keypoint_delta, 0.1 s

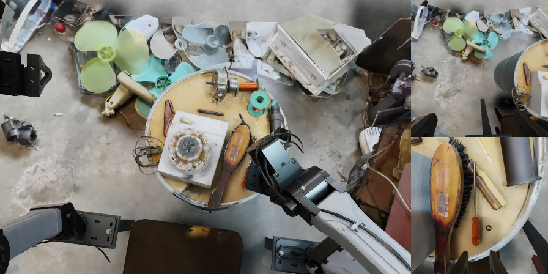R 127 747 107, -16 95 25, 95 22 -23, 26. L -335 518 264, 7 89 45, 99 -2 -13, 92. Camera 822, 0 97 26, 100 0 0

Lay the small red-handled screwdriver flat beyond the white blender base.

R493512504505499506496498507
